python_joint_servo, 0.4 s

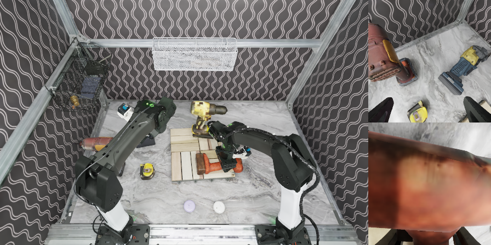R joints 35 113 81 -61 0 112, 286 -111 45, -6 -3 -100, -98 -20 6, 57. L joints -28 94 93 -83 -47 -85, 327 276 254, 37 64 -67, 87 -49 2, 89. Camera -134 75 876, 63 0 -78, 0 -100 0
right.servo_j([0.613, 1.969, 1.405, -1.066, -0.007, 1.959])
right.gripper.move(0.057)
left.servo_j([-0.494, 1.645, 1.627, -1.455, -0.819, -1.484])
left.gripper.move(0.089)

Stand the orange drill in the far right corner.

right.servo_j([0.528, 1.840, 1.470, -1.219, -0.002, 1.861])
right.gripper.move(0.017)
left.servo_j([-0.502, 1.645, 1.639, -1.484, -0.814, -1.470])
left.gripper.move(0.090)
